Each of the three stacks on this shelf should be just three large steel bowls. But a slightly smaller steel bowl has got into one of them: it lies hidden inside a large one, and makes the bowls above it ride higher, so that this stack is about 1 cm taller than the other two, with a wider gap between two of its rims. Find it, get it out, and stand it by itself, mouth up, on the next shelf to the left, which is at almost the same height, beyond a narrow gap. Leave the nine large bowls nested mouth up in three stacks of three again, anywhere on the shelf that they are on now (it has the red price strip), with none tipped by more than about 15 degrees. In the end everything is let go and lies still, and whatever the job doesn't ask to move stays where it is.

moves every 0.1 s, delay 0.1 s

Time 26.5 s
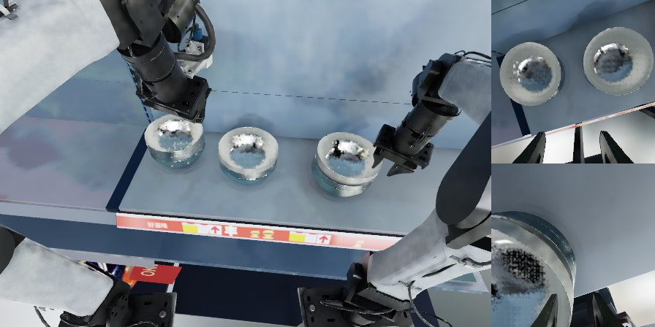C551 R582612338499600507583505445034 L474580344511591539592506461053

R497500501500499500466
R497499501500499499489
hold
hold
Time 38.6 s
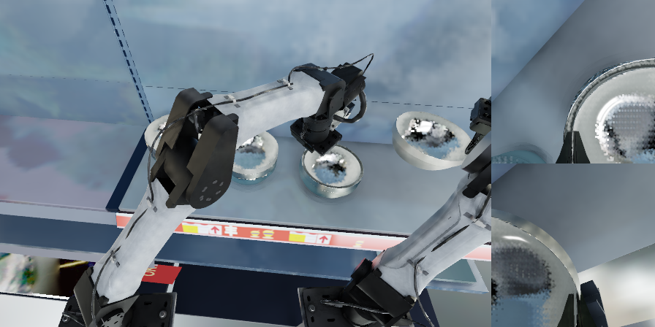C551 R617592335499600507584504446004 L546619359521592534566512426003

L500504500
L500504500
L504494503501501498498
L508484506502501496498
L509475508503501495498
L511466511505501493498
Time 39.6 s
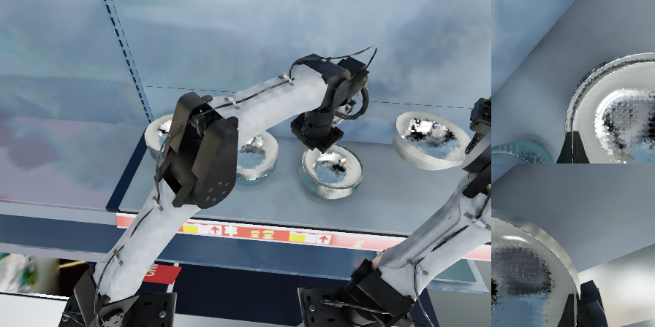C551 R617592335499600507584504446004 L546615358518594529565511425002

L506458509508500493499
L505461510509500492499
L504465510509500493499
L504466510509500493499
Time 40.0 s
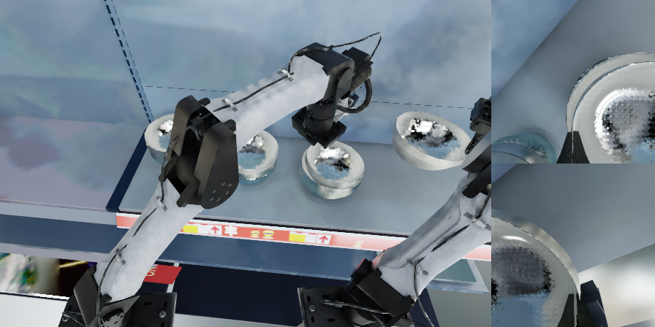C551 R617592335499600507584504446004 L545612357518594528565510424002

L505464510509500493499
L505463510509500492499
L505461511509500492499
L505462510509500492499
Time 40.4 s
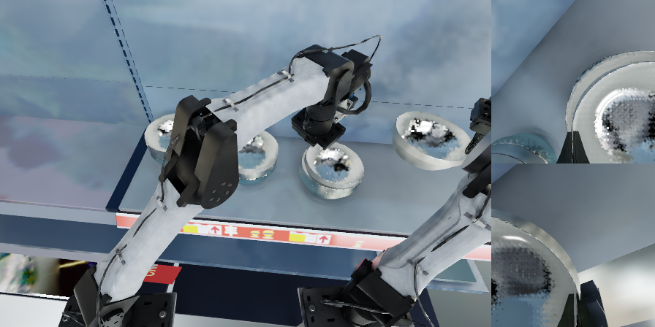C551 R617592335499600507584504446004 L545613357518594528565510424002

L505462509509500493499
L504465508508500493499
L502472506506500495499
L501485503503500497499
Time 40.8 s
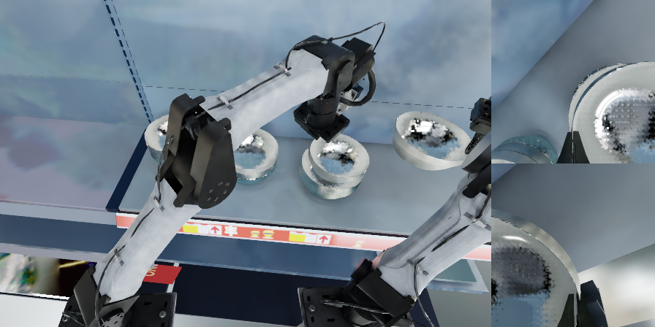C551 R617592335499600507584504446004 L547606358524592532565510424002

L500498502
L498506501
L499507501
L499507501
L499507501
L499506501
L499506501
L499506501
L499506501
L499506501
L499515500
L499524499
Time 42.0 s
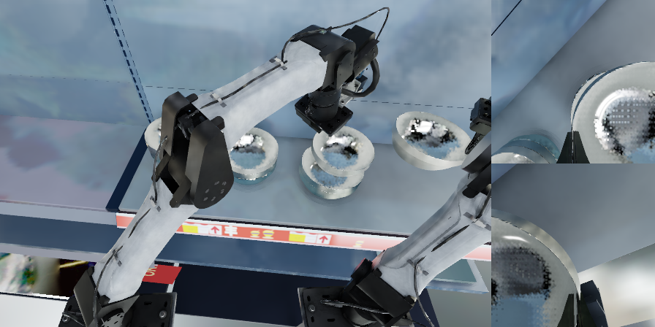C551 R617592335499600507584504446004 L548602359527590535565510425002

L496529496
L495517494
L497498496
L496499496
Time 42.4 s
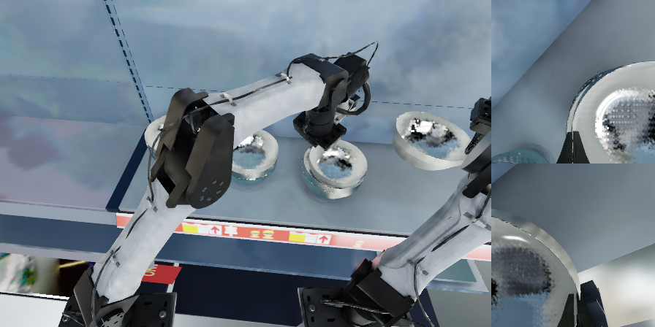C551 R617592335499600507584504446004 L548614359525591533565510424002

L497504495
L497507495
L496509494
L496508494
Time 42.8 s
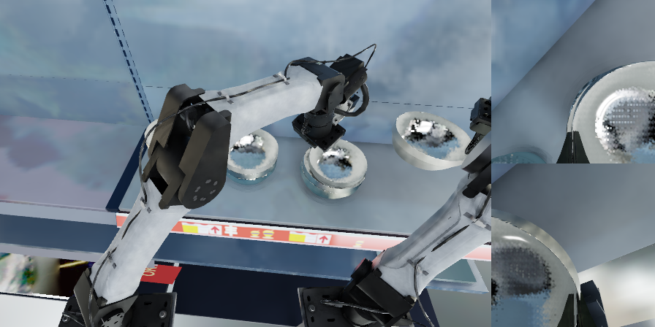C551 R617592335499600507584504446004 L548614359527590535565510425002

L495510494499500503499
L495513494499500503499
L495516494499499503499
L494516494498499504499
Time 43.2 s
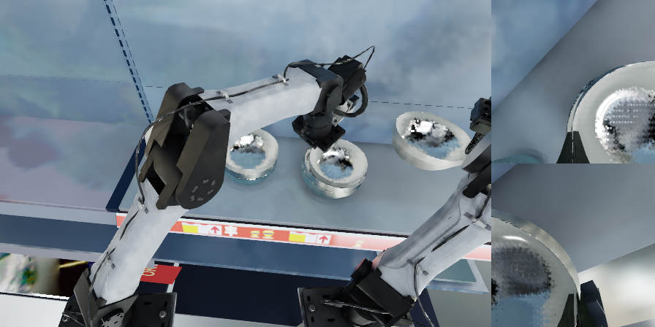C551 R617592335499600507584504446004 L549615360528589536565510425002

L494515493498500505499
L494515493498500505499
L494515493498500505499
L494515493497500505499
L494515493498500505499
L494515494498500505499
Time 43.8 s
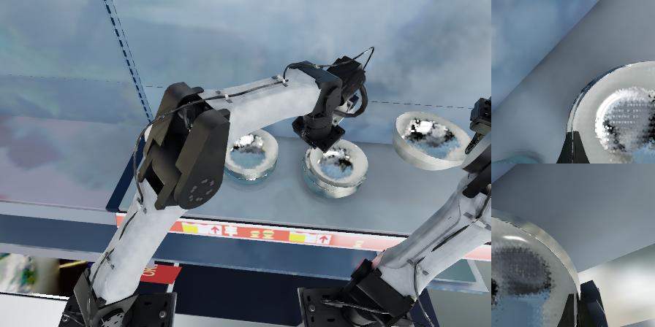C551 R617592335499600507584504446004 L549615360529589536565510425002

L494514495498500504499
L495514497498500504499
L496513497498500504499
L497512497498500503499
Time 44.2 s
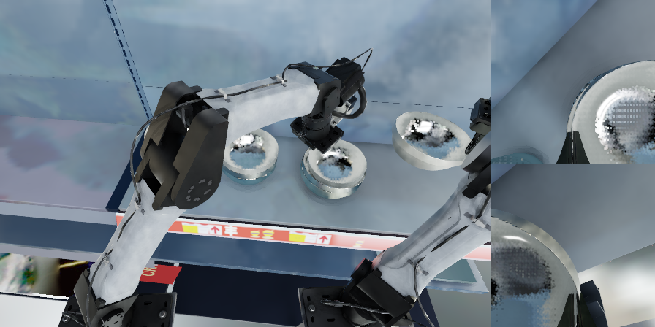C551 R617592335499600507584504446004 L548615359528589537566510425002

L498511498498500503499
L498511498498500503499
L499511498
L499510498
L499510499
L499510499
L499510499
L499510499
L499510499
L499509499
L499510499
L499510499
L499509499
L498510497497500504499
L497510495495500506499
L498510496495500506499
L507496501
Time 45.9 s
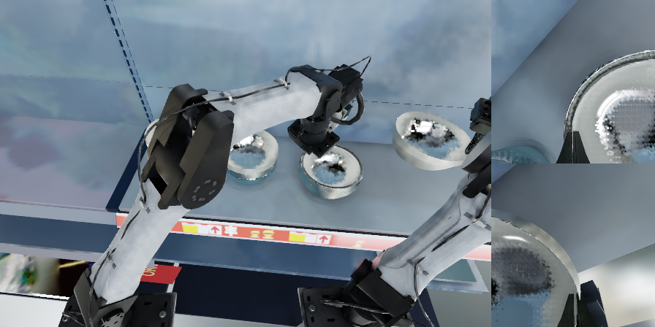C551 R617592335499600507584504446004 L545619358520592533565513425002

L507496500500501497499
L506497500500501497499
L506497500499501497499
L505497499499501497499
L506497500499501497499
L506497500499501497499
L505497500499501497499
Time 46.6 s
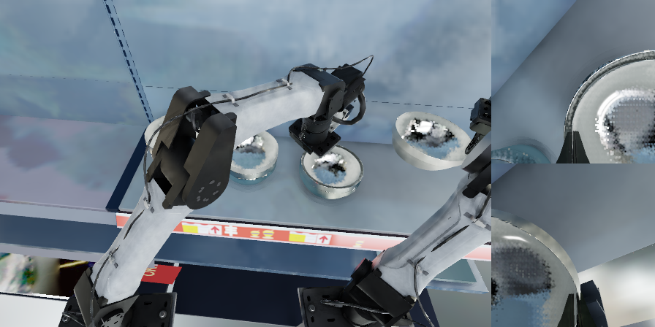C551 R617592335499600507584504446004 L545619358519593533565513425002

L504497500
L504497500
L504497500
L503498500
